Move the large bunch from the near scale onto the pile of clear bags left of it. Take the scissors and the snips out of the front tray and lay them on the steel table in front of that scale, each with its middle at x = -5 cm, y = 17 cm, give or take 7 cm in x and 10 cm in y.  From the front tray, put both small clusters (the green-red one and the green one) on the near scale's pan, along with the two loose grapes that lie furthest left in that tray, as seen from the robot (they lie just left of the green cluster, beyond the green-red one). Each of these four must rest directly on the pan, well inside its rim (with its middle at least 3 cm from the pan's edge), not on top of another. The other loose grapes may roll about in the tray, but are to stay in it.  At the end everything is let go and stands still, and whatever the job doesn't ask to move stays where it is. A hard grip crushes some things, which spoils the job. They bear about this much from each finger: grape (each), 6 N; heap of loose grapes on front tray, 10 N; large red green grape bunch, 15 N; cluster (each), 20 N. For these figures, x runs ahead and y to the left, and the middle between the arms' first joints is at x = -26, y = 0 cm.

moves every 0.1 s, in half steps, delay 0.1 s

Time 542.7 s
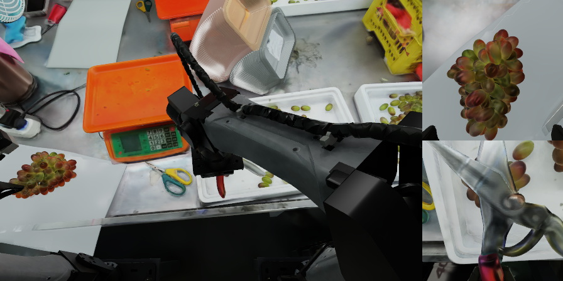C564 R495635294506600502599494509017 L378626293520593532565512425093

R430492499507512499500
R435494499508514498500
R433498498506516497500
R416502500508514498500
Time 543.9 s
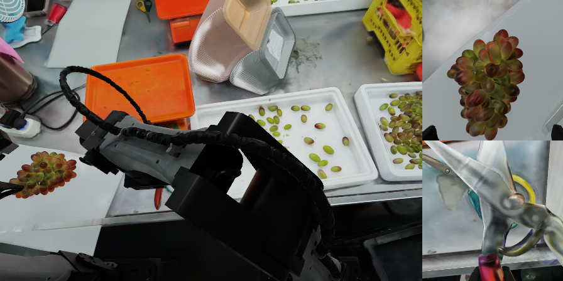C564 R461642290508600504600492502017 L378626293520593532565512425093

R440502493506510497500
R451500490506510494500
R463496493504512493500
R458496498506510494500
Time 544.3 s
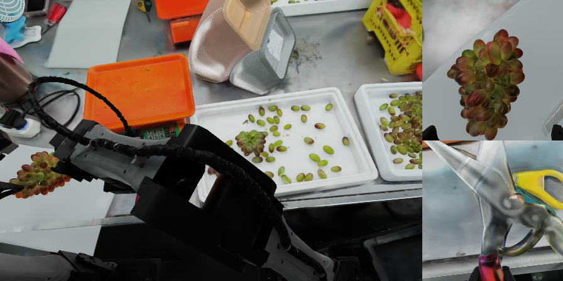C564 R448644289508600504600492499017 L378626293520593532565512425093

R464498494506508494500
R476498494506508494500
R482496495506508494500
R485494499506506494500
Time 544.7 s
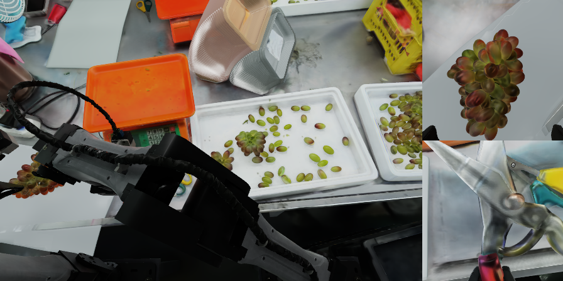C564 R442646288509600505600492497017 L378626293520593532565512425093

R487492500506506494500
R485492499506506494500
R488494498506506494500
R488494498505504496500
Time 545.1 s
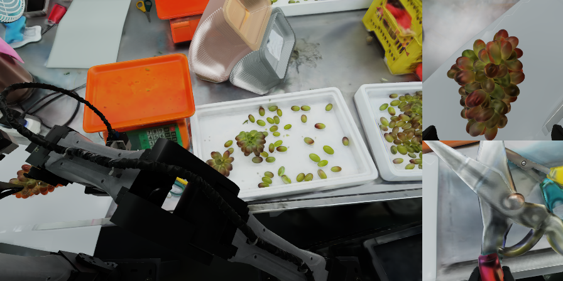C564 R439646288509599505600491496017 L378626293520593532565512425093

R495494497505504496500
R498492499505504496500
R500490500505504496500
R500490500505502496500
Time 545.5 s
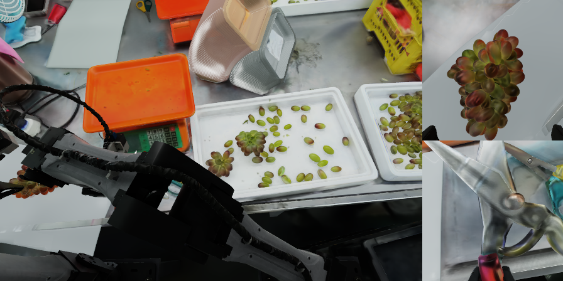C564 R438646287510599505599491495017 L378626293520593532565512425093

R500490500505502496500
R502492501505502496500
R502492501
R502496501
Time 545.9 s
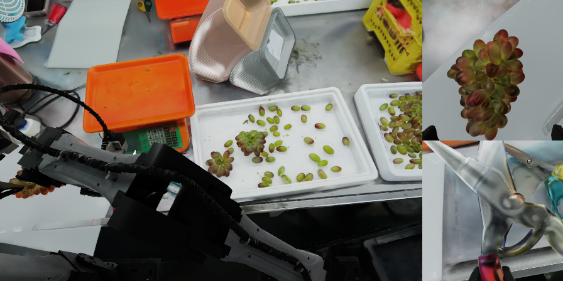C564 R438646287511599506599490495017 L378626293520593532565512425093

hold
hold
hold
hold
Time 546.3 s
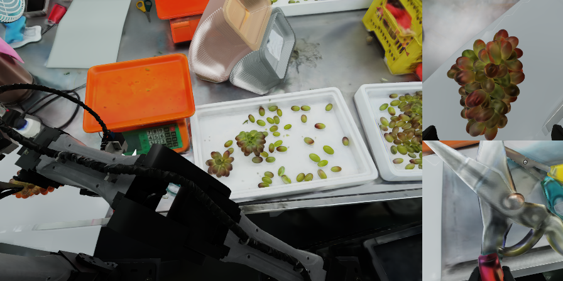C564 R438645287512599507599489494017 L378626293520593532565512425093

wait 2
R500512496
R502524492499496502500
R502544488499494502500
R504552484499492502500
R495538488500492504500
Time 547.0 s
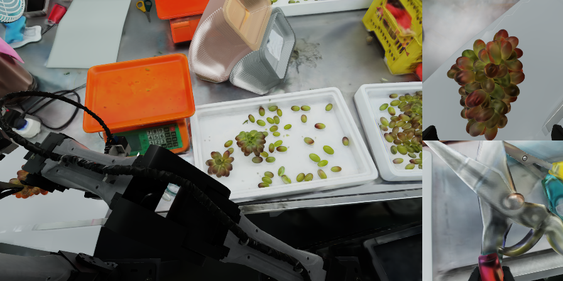C564 R440651286514599506599486495017 L378626293520593532565512425093

R488530496501492507500
R488528501501494507500
R495532502500494504500
R498534499
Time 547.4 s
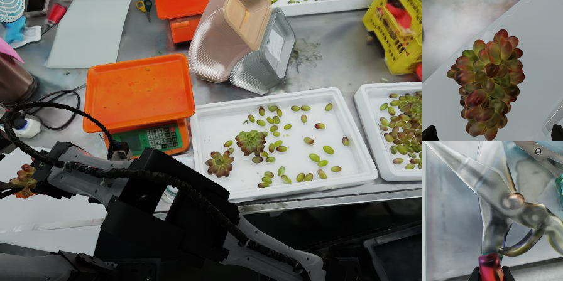C564 R439654285512599507599488496017 L378626293520593532565512425093

R499532497
R501532498
R500534500
R500538500
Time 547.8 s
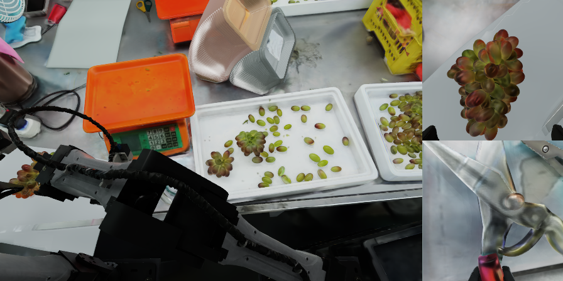C564 R439656285512599507599488497017 L378626293520593532565512425093

R499538502
R499534502
R498528504
R498524504
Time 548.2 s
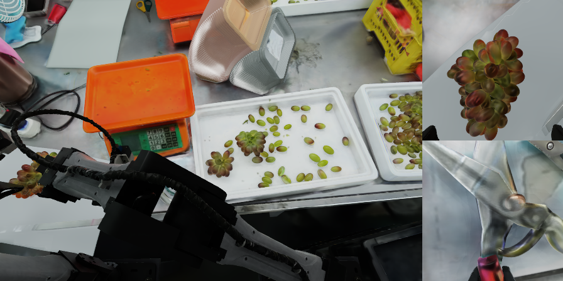C564 R439658285513599507599488497017 L378626293520593532565512425093

R498522504
R498522504
R496518503
R496512500
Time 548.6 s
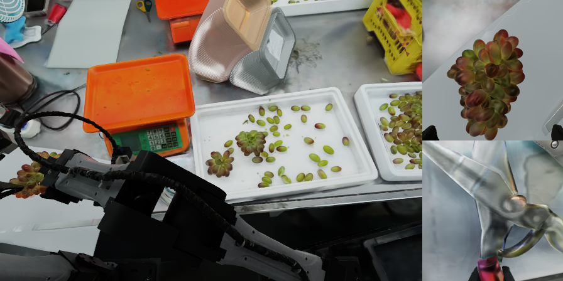C564 R439659285512599507599488497017 L378626293520593532565512425093

R496508500
R496506498499498502517
R496506498499500502518
R498502499499502502512
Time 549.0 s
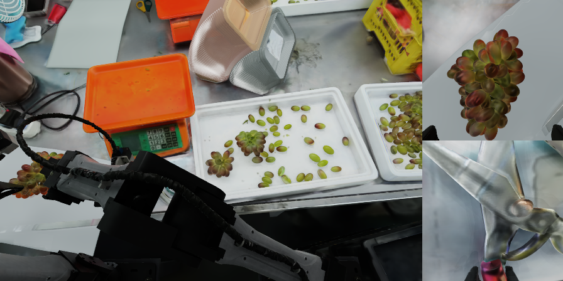C564 R438661285511599508599489499028 L378626293520593532565512425093

R506492497
R508488498
R508488498
R506488497
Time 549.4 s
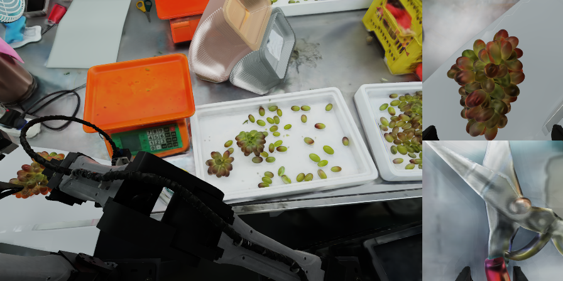C564 R438663285510599507600490500034 L378626293520593532565512425093

R505488498
R504488500
R502488501
R499488502
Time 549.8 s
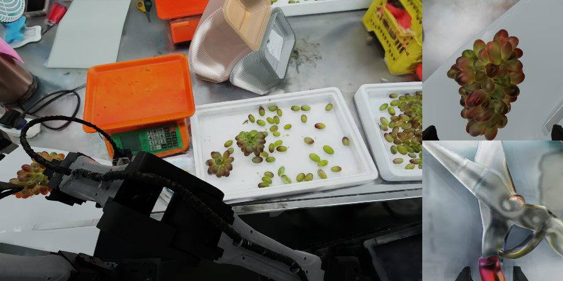C564 R439662284512599507599488499034 L378626293520593532565512425093

R496488503
R496490503
R496490503
R496490503
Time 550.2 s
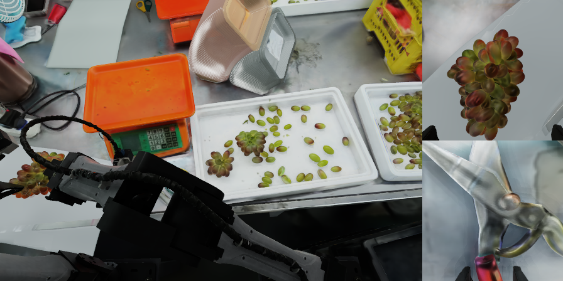C564 R439662284512599507599488499034 L378626293520593532565512425093

R496492503
hold
hold
hold
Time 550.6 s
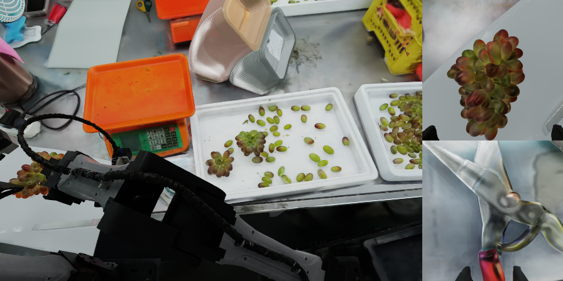C564 R439661284511599507599489499034 L378626293520593532565512425093

hold
R500486500
R500468500
R500438500
R497412501
R494420503
R510420503 L514500503498504499500
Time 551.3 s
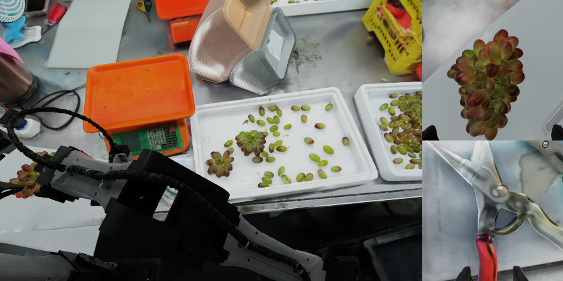C564 R438651284510599507599490499034 L378626293520593532565512425093

R530424500 L528500506499506502500
R537436499 L533500506499508502500
R557450499496502498500 L552498505496510503500
R573466499496504498500 L560490507497510505500
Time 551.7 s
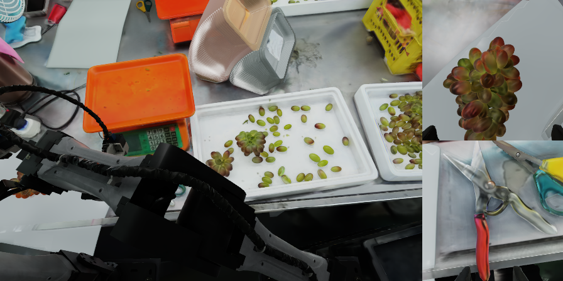C564 R442641285509599508600491497034 L382627294522593531562511422093

R585478498 L566488508497512510500
R577482505498502504500 L573488508496512512500
R569484508500502509500 L576492507494512511500
R570488506499500511500 L580494507494512511500
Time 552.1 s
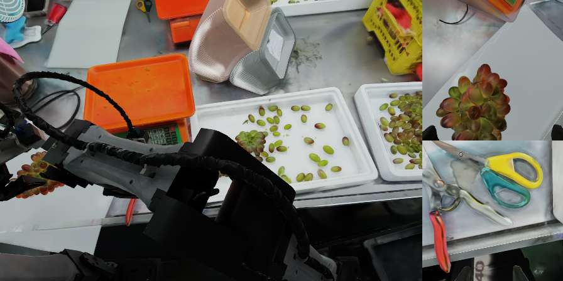C564 R459636284512599504599488492034 L395626297523593528553512416093

R539494507500498509500 L553496503495506509500
R539494507500498509500 L554496502494506511500
R544496508500498509500 L559496505494508511500
R569496503499500506500 L576496507493512512500
